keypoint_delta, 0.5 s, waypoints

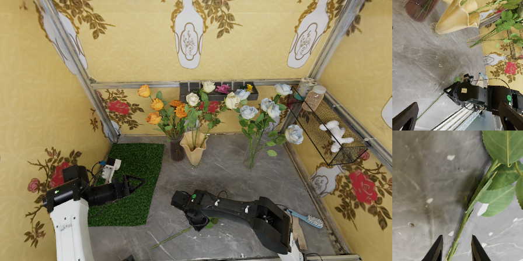R -2 841 237, -2 100 3, 63 3 -78, 33. L -222 580 284, 69 51 51, 64 -76 -11, 94. Camera 877, 0 72 70, 100 0 0

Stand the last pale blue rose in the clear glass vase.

R505502500514501491508497498 L503495497505489497504499502
